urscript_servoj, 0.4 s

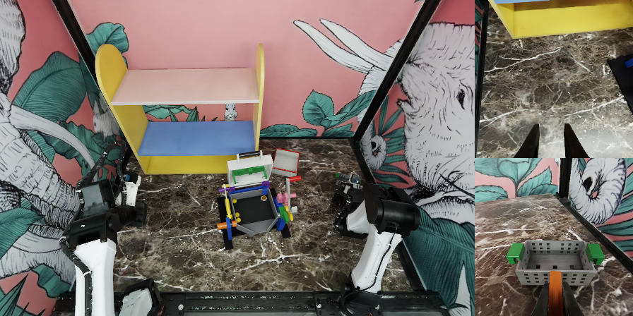R joints -12 118 30 70 9 4, 424 -422 33, 88 -36 -32, -37 -93 1, 11. L joints 19 50 56 -58 15 20, 237 336 223, 64 -6 -77, -10 -99 0, 24. Camera -112 36 878, 64 0 -77, -1 -100 0
servoj([-0.2109, 2.0569, 0.5306, 1.2144, 0.1545, 0.0752]) # right
rq_move(225) # right
servoj([0.3300, 0.8755, 0.9744, -1.0138, 0.2623, 0.3434]) # left
rq_move(190) # left

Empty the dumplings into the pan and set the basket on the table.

servoj([-0.2152, 2.0901, 0.5272, 1.2572, 0.1219, 0.0749]) # right
rq_move(255) # right
